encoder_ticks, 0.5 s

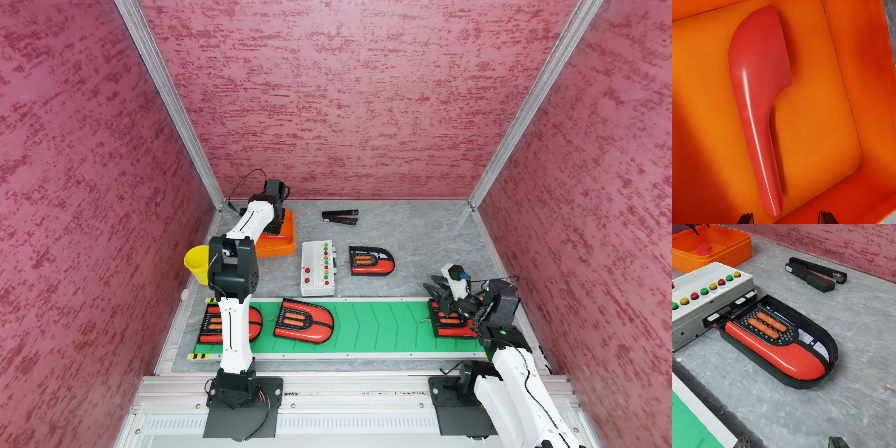R joints -8 38 17 -5 -45 -20, 251 -221 174, 73 60 -32, 64 -77 2, 34. L joints -6 127 109 -49 -13 -83, 525 289 100, 40 19 -90, 91 -20 36, 30. Camera -120 67 892, 64 -1 -77, -1 -100 1
1954,2479,2239,1988,1537,1819,34,1982,3495,3287,1494,1895,1098,30

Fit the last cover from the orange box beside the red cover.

1954,2479,2239,1988,1537,1819,34,1970,3545,3327,1445,1863,957,28
